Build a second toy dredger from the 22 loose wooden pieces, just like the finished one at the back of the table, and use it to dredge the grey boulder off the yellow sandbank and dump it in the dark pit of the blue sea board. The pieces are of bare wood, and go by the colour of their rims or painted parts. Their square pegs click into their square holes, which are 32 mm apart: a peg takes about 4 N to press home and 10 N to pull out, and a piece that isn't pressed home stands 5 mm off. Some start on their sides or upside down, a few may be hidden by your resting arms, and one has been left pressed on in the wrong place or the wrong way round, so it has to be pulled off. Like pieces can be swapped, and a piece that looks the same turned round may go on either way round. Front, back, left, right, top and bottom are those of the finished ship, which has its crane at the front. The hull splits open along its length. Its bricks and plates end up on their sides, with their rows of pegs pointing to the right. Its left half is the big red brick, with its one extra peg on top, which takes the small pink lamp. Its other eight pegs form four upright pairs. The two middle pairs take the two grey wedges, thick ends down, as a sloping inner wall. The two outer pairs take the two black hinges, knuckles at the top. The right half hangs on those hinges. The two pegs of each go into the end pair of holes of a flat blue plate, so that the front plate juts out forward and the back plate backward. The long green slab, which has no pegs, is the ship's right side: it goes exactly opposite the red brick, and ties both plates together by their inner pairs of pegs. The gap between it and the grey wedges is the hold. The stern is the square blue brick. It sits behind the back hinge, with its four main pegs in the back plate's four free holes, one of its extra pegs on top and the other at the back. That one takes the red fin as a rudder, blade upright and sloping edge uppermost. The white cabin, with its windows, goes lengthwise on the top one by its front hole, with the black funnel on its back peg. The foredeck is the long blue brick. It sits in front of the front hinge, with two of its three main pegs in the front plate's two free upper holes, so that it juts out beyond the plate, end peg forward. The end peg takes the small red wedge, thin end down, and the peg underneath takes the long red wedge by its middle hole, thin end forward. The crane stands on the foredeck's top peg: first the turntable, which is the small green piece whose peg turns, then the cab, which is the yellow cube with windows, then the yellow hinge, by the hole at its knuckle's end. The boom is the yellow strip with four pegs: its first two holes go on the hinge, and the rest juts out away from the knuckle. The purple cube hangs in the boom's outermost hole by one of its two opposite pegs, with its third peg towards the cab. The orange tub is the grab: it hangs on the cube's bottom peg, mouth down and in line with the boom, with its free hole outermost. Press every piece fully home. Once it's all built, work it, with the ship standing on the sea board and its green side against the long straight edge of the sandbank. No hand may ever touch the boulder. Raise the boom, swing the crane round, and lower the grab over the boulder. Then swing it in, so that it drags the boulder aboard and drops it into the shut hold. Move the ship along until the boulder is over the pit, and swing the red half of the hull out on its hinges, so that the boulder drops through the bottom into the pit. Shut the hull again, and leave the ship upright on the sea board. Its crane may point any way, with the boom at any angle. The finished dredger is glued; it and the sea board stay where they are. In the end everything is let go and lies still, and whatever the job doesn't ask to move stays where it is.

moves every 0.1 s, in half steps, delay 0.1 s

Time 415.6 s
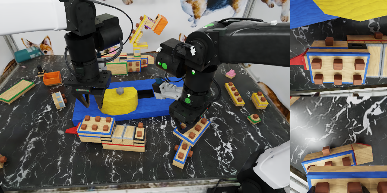C541 R526602330499600502561499579045 L465592345500600497600500492033

R493506435494474494490
R499508449494482494490
R503510456496486496490
R505506463496488496490
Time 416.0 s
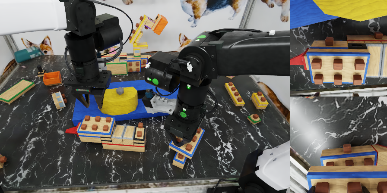C541 R523604325500600501553499585045 L465592345500600497600500492033

R506504467496488496490
R507502470497490497490
R509504470496490496490
R511504469496490496490
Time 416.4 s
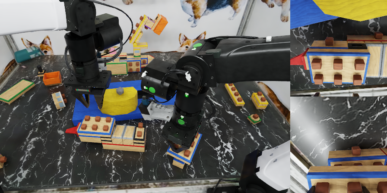C541 R522606322499600501549499587045 L465592345500600497600500492033

R511502472496490496490
R512498476496492496490
R514494480496494496490
R517492483496496496490
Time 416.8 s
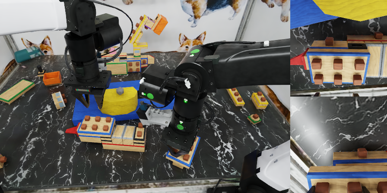C541 R521607321499600501547499588045 L465592345500600497600500492033

R518492481496496496490
R518492481496496496490
R518492481496496496490
R518492481496496496490
R518492481494496494490
R518494481496496493490
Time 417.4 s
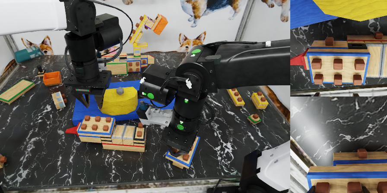C541 R521607321498600502547499588045 L465592345500600497600500492033

R518496484496496493490
R518496484496496493490
R518496484496498493490
R518496484496498493490
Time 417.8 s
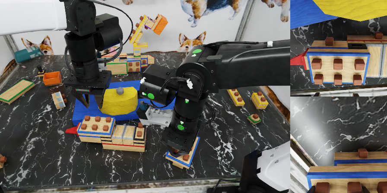C541 R521607320498600502547499588045 L465592345500600497600500492033

R518496484496498493490
R520496486496496493490
R520496486496496493490
R517496488496498493490
R514496488496498496490
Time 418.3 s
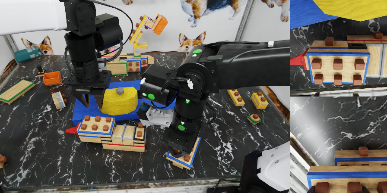C541 R521607320499600501547499588045 L465592345500600497600500492033

R513496490496498496490
R513496490496498496490
R513496490496498496490
R513496490496498496490
R511496491497498494490
R511496491497498494490
R511496491
R511496491
R511496491
R508496491
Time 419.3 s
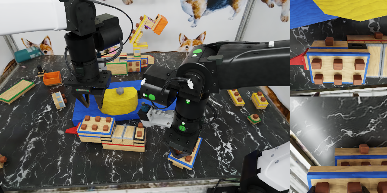C541 R522607319500600501547499588045 L465592345500600497600500492033

R507496493
R506496494
R506496494
R506496494
R506496494
R506496494
R506496494
R504496496
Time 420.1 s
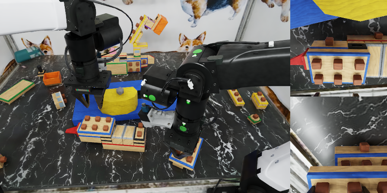C541 R523607319501600500546499589045 L465592345500600497600500492033

R501496499
hold
R497496500
R497496500
